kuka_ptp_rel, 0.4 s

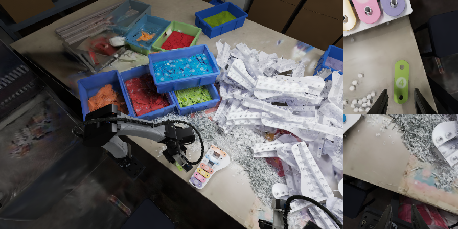R joints -4 45 48 -72 -11 -26, 161 -290 146, 36 16 -92, 40 -91 0, 29. L joints -41 85 46 -42 20 62, 160 99 31, -12 -34 -93, -97 25 3, 38. Camera -8 -3 823, 39 32 -87, 64 -77 0

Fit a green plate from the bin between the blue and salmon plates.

R: GRIP(28.2)
L: PTP_REL {A1 0.08, A2 -0.19, A3 -0.15, A4 0.45, A5 0.11, A6 -0.01}
L: GRIP(38.4)
